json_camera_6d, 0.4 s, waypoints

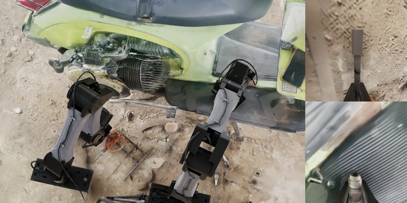R 274 -14 1364, 21 8 97, 68 70 -21, 19. L -210 124 1596, 7 3 100, 65 -76 -3, 9. Camera 1559, 0 -35 -94
{"right": {"position": [0.274, -0.014, 1.364], "rotation": [0.697, -0.711, -0.092, 0.684, 0.698, -0.211], "gripper": 0.019}, "left": {"position": [-0.210, 0.124, 1.596], "rotation": [-0.755, -0.651, 0.074, 0.651, -0.758, -0.025], "gripper": 0.009}}

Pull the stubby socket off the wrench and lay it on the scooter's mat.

{"right": {"position": [0.274, -0.015, 1.364], "rotation": [0.697, -0.711, -0.094, 0.684, 0.698, -0.210], "gripper": 0.031}, "left": {"position": [-0.210, 0.124, 1.596], "rotation": [-0.755, -0.651, 0.074, 0.651, -0.758, -0.026], "gripper": 0.000}}
